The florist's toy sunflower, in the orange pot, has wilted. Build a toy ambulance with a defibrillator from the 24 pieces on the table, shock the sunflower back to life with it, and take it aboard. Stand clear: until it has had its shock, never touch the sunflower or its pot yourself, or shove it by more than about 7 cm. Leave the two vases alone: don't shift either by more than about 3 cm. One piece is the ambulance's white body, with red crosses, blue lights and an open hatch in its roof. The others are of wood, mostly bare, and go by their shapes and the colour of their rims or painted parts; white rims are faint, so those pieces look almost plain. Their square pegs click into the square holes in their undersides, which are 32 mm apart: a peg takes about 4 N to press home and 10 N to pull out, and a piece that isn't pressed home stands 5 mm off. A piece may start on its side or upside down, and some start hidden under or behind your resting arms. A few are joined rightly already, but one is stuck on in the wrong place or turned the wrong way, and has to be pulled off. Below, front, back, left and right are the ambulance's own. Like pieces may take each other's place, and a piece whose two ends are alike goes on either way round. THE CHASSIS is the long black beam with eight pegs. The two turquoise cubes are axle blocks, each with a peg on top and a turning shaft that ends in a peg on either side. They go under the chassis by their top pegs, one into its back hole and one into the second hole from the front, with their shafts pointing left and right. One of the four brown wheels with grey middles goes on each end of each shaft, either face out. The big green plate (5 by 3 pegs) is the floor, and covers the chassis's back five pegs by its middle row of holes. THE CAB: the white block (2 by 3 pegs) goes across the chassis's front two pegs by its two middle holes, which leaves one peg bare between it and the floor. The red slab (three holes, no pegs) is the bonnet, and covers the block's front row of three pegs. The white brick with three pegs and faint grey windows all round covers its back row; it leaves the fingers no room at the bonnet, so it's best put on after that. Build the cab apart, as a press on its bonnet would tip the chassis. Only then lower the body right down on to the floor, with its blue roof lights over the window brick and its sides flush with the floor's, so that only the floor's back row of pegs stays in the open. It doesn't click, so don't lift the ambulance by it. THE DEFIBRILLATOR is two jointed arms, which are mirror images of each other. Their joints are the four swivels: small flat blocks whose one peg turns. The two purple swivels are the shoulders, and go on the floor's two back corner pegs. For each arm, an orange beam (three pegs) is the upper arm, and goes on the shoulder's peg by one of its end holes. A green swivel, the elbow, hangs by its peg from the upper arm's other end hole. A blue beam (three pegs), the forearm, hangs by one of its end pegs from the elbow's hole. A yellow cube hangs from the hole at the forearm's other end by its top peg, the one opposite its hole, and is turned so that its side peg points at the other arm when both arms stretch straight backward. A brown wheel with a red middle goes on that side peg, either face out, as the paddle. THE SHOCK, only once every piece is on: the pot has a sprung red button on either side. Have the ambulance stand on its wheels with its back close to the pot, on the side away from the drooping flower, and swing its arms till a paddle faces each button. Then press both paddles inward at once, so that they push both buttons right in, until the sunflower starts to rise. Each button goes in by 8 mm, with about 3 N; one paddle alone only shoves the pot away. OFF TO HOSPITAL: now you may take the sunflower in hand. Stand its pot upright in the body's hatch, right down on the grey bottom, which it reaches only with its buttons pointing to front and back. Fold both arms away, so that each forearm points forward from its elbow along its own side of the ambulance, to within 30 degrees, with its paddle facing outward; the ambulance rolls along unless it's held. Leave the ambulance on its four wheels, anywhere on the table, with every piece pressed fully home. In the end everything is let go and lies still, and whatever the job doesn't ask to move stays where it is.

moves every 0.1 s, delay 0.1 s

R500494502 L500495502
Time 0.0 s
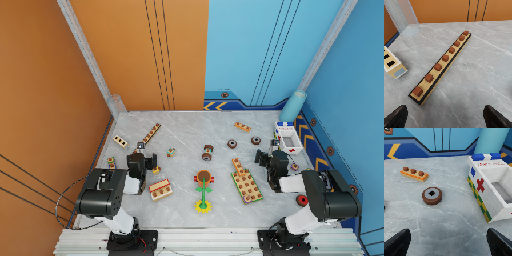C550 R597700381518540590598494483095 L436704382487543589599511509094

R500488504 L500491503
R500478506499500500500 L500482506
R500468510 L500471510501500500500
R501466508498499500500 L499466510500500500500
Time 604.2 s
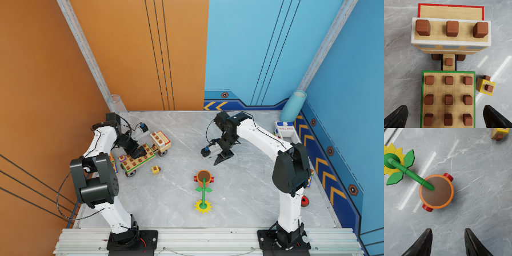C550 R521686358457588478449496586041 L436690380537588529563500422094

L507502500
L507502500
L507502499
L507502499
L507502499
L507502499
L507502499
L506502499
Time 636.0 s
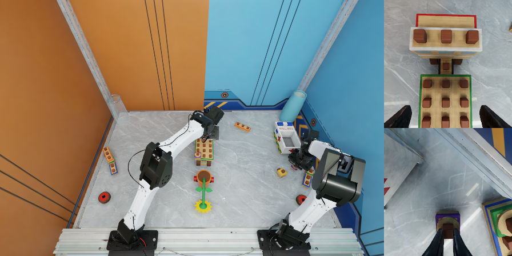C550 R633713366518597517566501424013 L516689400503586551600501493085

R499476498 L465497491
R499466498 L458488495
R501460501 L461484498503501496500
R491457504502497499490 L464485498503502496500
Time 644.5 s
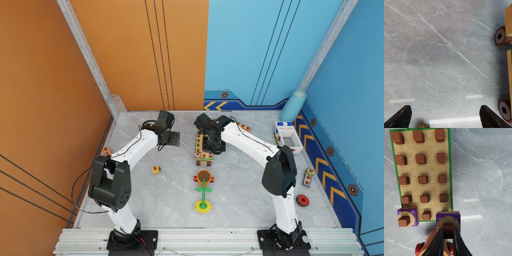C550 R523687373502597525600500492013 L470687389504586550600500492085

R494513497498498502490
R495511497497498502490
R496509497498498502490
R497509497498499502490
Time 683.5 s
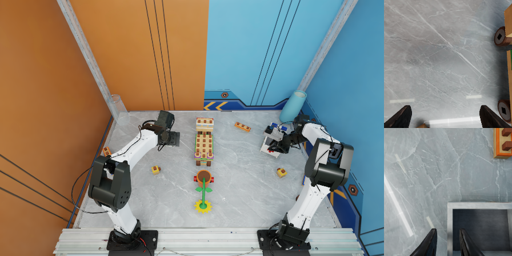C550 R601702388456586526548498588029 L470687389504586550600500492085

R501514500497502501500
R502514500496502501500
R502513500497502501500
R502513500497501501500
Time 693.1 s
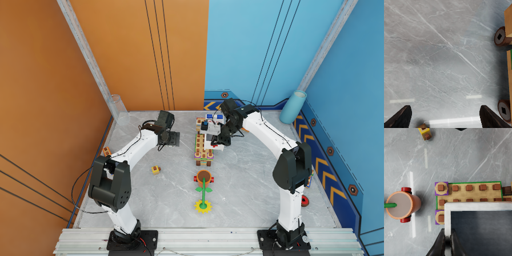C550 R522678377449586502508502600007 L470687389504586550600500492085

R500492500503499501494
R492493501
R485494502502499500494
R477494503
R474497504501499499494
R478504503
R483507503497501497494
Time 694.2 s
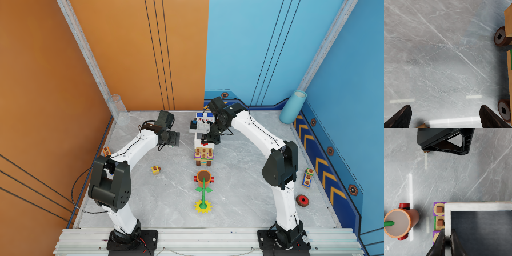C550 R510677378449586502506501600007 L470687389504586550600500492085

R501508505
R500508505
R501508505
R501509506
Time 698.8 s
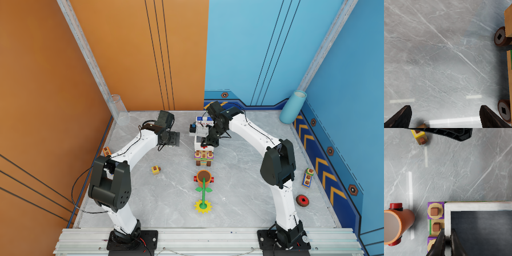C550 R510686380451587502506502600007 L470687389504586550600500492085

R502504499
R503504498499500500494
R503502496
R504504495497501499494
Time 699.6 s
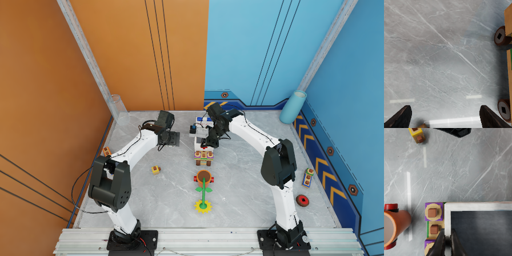C550 R510687380450587502506501600007 L470687389504586550600500492085

R503501496498500499494
R502501496
R502500497
R502500497
R502500497
R502500497
R502500497
R502500497
R502500497
R502500498
R501500498
R501501498
R501501498
R501501498
R501500498
R501500498
R501500498
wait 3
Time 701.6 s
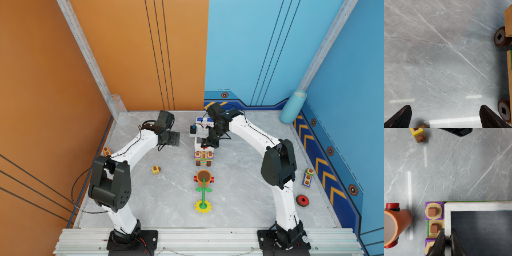C550 R511687380451587502506501600007 L470687389504586550600500492085

hold
hold
hold
hold
hold
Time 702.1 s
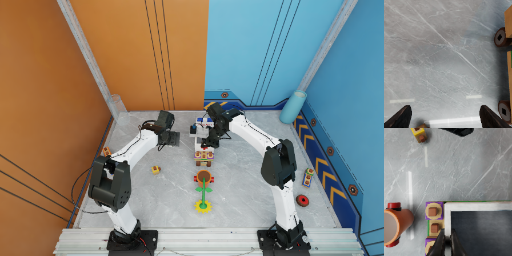C550 R511686379451587501506502600007 L470687389504586550600500492085

hold
R500502501500500500516
R500501501501500500516
R500502501500500500514
R500501502
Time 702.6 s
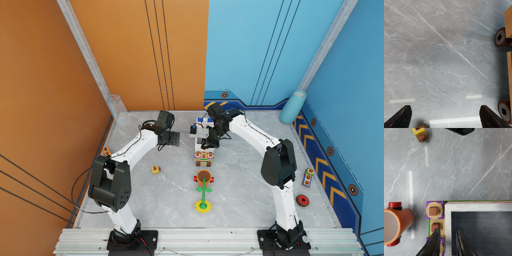C550 R511687379451587501506502600021 L470687389504586550600500492085

R500501502
R499501502
R503493503
R507485503
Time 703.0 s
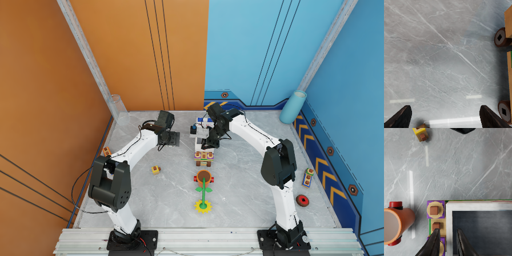C550 R511686379452588500506503600022 L470687389504586550600500492085

R511477503
R514473502
R513476499
R511480497
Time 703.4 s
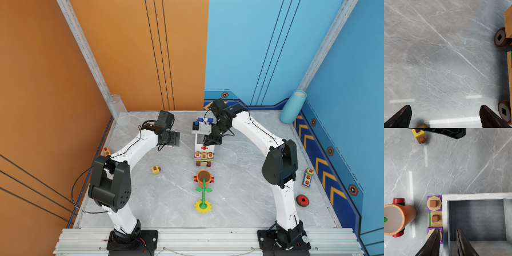C550 R515680380452588502508502600022 L470687389504586550600500492085

R507487495
R503490496
R500492497502498502500
R499491499503498503500
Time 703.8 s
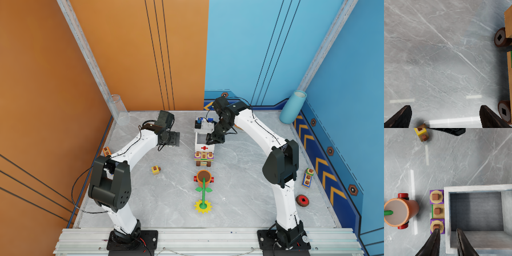C550 R517679379453588500507504600022 L470687389504586550600500492085

R499491500503499503500
R499491500503499503500
R499491500503499503500
R499491500503499503500
R499491500503499503500
R499491500503499503500
R498492500502499503500
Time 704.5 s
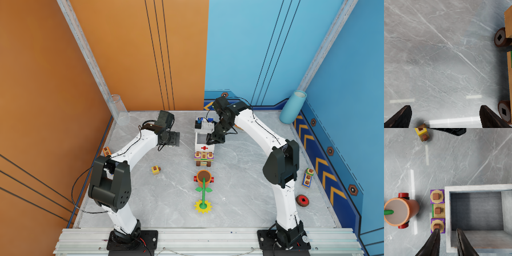C550 R517678379452588501507503600022 L470687389504586550600500492085

R498495500
R498499500
R498501500
R498501500
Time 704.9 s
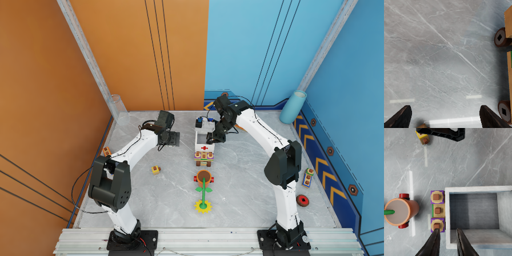C550 R517676379451587502507502600022 L470687389504586550600500492085

R498501500
R498501500
R498501500
R498501500
hold
R499502500
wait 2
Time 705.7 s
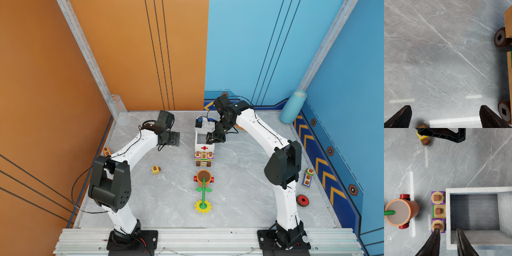C550 R516676379450587502506502600022 L470687389504586550600500492085

R500502500
R500502500
R512504498498505496534
R525507496496509493534
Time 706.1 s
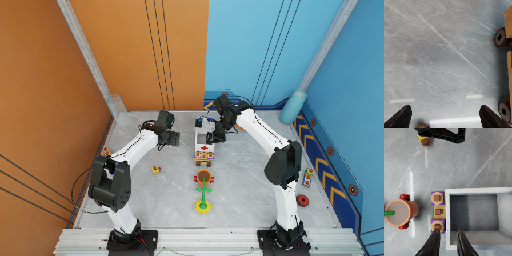C550 R516676379450587502506502600030 L470687389504586550600500492085

R546510494493517488518
R562510493492524483500
R572511491490528479500
R576513489489529477500
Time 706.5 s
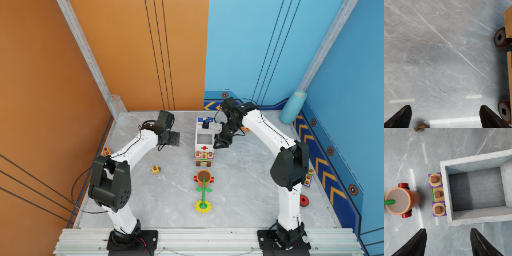C550 R529679378458591502521508597055 L470687389504586550600500492085

R577516487487529476500
R578518485486529476500
R579517483485529475500
R579516481485528475500
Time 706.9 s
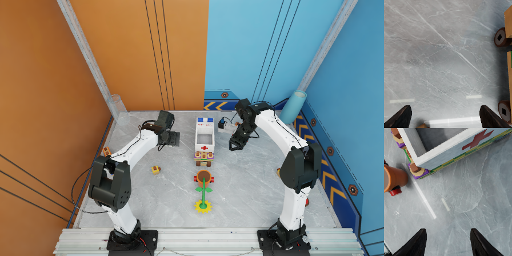C550 R553683376477597500552512584055 L470687389504586550600500492085

R579514480485527475500
R580514478484526475500
R580513477484525475500
R579514476483524475500
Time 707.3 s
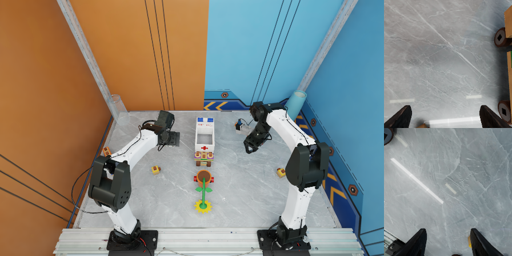C550 R573686373492600494573510568055 L470687389504586550600500492085

R578516475481523475500
R577518475479522476500
R573527475476520477500
R568531477475517479500
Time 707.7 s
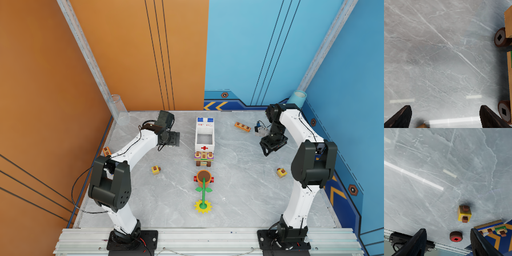C550 R599691369509598480590501543055 L470687389504586550600500492085

R547536478476510485500
R528539478477504490500
R515534477480500494500
R509529476483499496500
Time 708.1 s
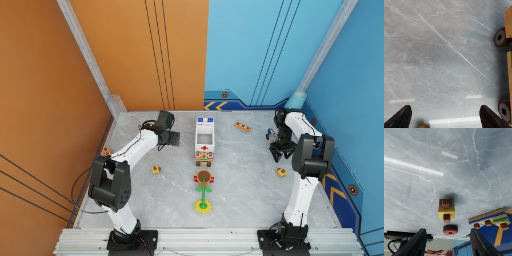C550 R610701366513593465594500533055 L470687389504586550600500492085

R508519480487499496500
R507511485490498496500
R506507488491498496500
R506507488490498496500
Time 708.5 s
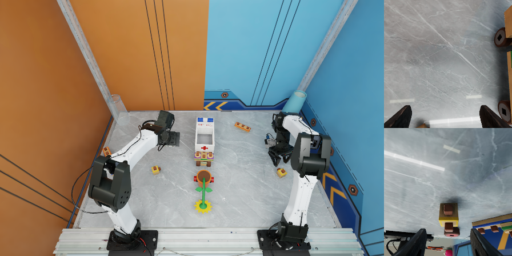C550 R610705364512591460594502533055 L470687389504586550600500492085

R506506487490498496500
R506506487490498496500
R506506487490498496500
R506506487490498496500
R506506487490498496500
R505505487491498497500
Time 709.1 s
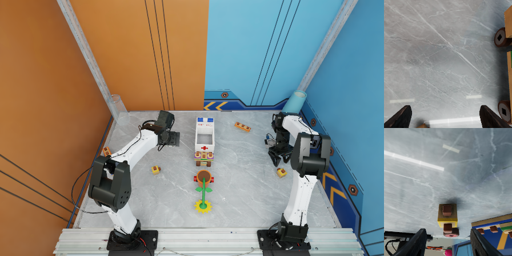C550 R610706364514590459594501534055 L470687389504586550600500492085

R503501489493499498500
R501498491495499499500
R500497493496500499500
R500498493496500500500
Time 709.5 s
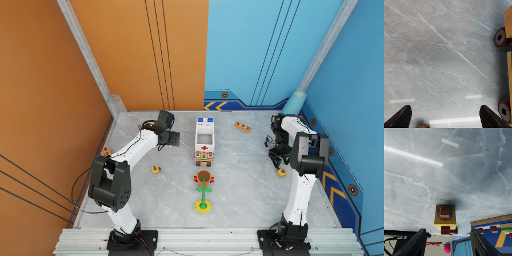C550 R611707362516588456594500535055 L470687389504586550600500492085

R500498494497500500500
R500498494497500500500
R499498494497500500500
R499498494497500500500
R499498494497500500500
R500498494497500500500
R500498494497500500500
R500499495
R499499495
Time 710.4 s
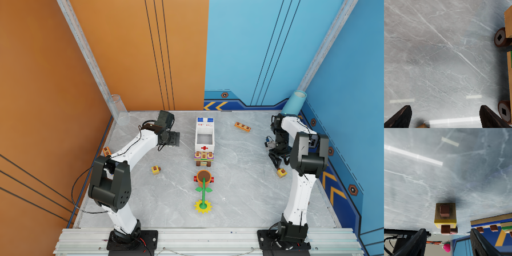C550 R611707362516588455594501535055 L470687389504586550600500492085

R499499496
R499499495
R500502491
R500504488
R501508487498499499500
R502508493
R503505499504499499500
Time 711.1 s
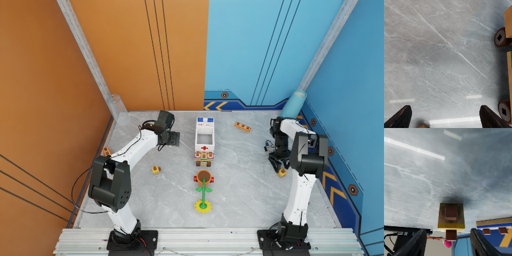C550 R611710357516585449594503535055 L470687389504586550600500492085

R503503502505500499500
R504502503506500499500
R504502502505500499500
R504500502505500499500
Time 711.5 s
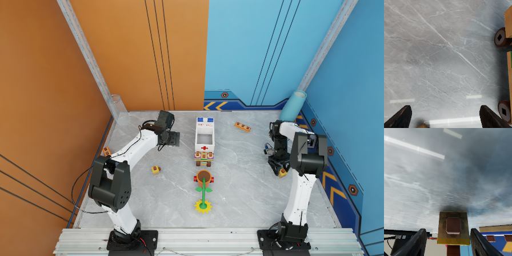C550 R611714355516584449594503535055 L470687389504586550600500492085

R504499503506499499500
R504500502506499499500
R503498503505499500500
R503497503504499500500
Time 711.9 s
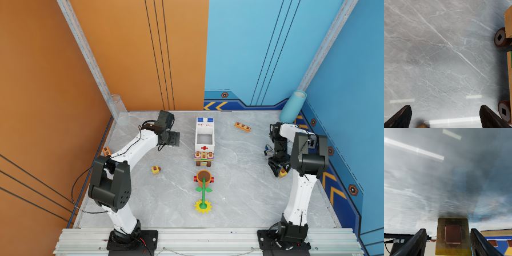C550 R612715354517585450594502535055 L470687389504586550600500492085

R503496503503499500500
R503496503503500500500
R503496503503500500500
R502496503503500500500
R502496503503500499500
R502496503503500499500
R503496503503500500460
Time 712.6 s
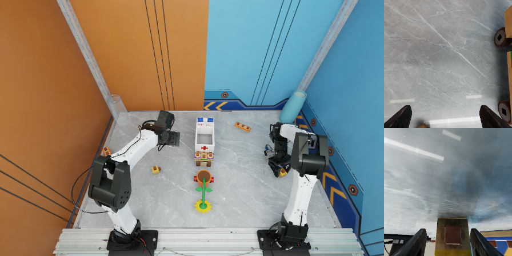C550 R612715354517585450593502535055 L470687389504586550600500492085

R503496503503500500460
R502496503503500500462
R502497503504500500469
R502497503504500499469
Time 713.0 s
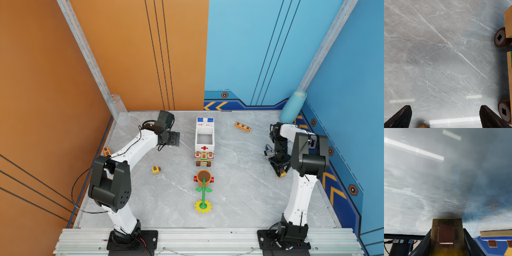C550 R612715354517585450593502535031 L470687389504586550600500492085

R502497503503500500469
R502497503503500500490
R502497503503500500490
R502497503503500500490
R502497503503500500490
R502497503503500500490
R502497503503500500490
R502497503503500499490
R501497503
R500497502
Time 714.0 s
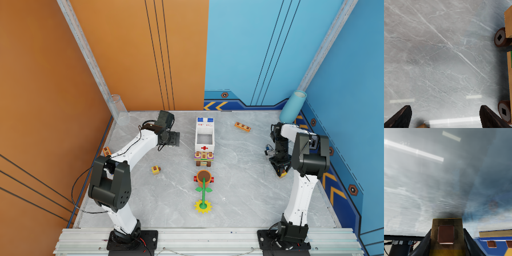C550 R612715355516586452594502535031 L470687389504586550600500492085

R500496501
R499496501
R499496501
R500496501
R500496501
R499496501
R499496501
R499496501
R499496501
R499496501
R500497501
R500497500
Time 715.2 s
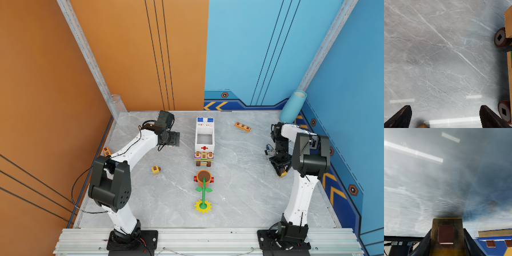C550 R613715355517586453594501535031 L470687389504586550600500492085

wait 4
R500489500
R500479500501500499490
R501476504508504492490
R501476508515508485490
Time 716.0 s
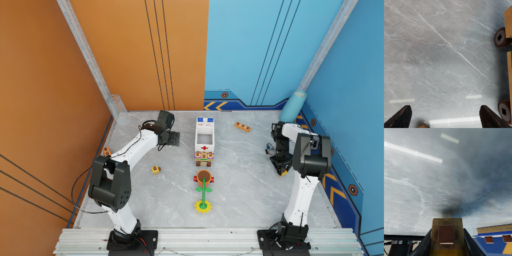C550 R613712355518587454594499535031 L470687389504586550600500492085

R502484509519511480490
R501495511522512479490
R502503515524514480490
R504505518526515480490
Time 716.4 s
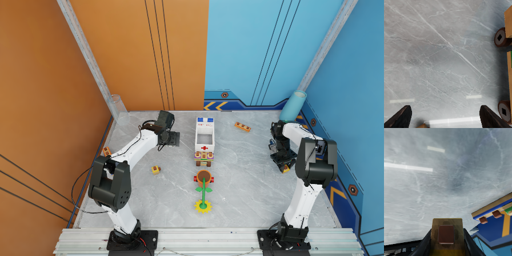C550 R613706355531590469594476524031 L470687389504586550600500492085

R505503522528515481490
R504501524530515482490
R504500525531515484490
R505499525532516485490
